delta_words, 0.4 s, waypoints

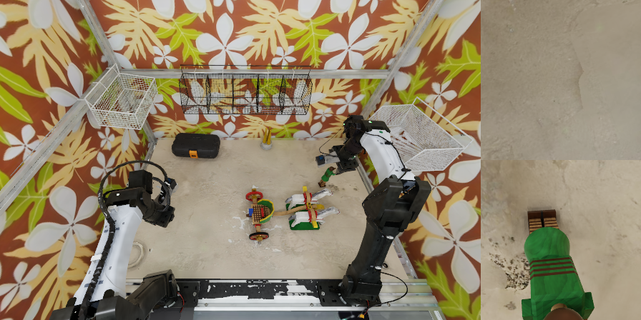R 406 646 485, -3 99 13, -15 -13 98, 60. L -260 659 270, 9 97 24, 94 0 -35, 32. Camera 799, 0 78 63, 100 0 0

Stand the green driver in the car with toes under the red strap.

R left 6 down 31 away 6 tipnear 3 ccw 1 tipleft 12 open 1 L up 1 away 1 tipaway 0 close 1
